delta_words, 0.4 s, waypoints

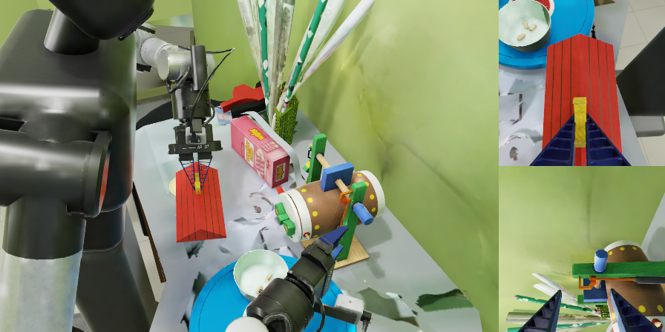R 176 607 469, 70 0 71, 0 100 0, 56. L -121 657 664, 7 77 -64, -99 -3 -15, 12. Camera 851, 0 67 75, 100 0 0

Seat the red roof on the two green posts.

R right 0 close 1 L right 30 up 151 away 7 tipnear 2 cw 1 tipright 1 close 12
